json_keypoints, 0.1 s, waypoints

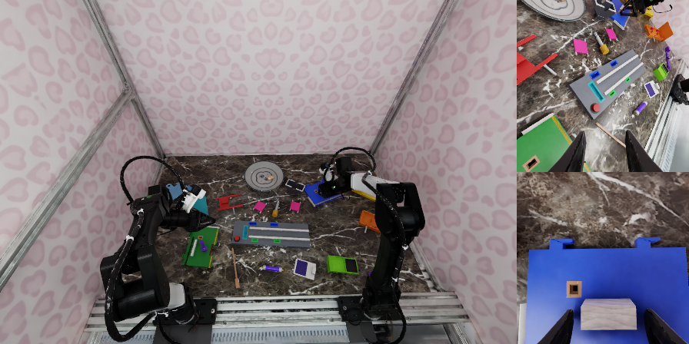R 474 -259 30, 43 16 -89, 36 -93 1, 61. L 255 234 167, 25 -78 -58, -58 -60 55, 39. Camera -140 64 874, 66 -1 -75, -2 -100 0
{"right": {"points": [422.2, -279.0, 136.9, 459.2, -221.6, 30.1, 488.8, -297.2, 30.6]}, "left": {"points": [224.5, 327.5, 236.7, 237.3, 216.5, 183.8, 271.8, 251.9, 151.1]}}

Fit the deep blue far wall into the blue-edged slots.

{"right": {"points": [422.9, -278.4, 137.7, 461.5, -222.9, 31.4, 489.3, -294.4, 31.9]}, "left": {"points": [225.9, 327.6, 237.2, 237.2, 216.4, 184.3, 271.9, 251.7, 151.1]}}
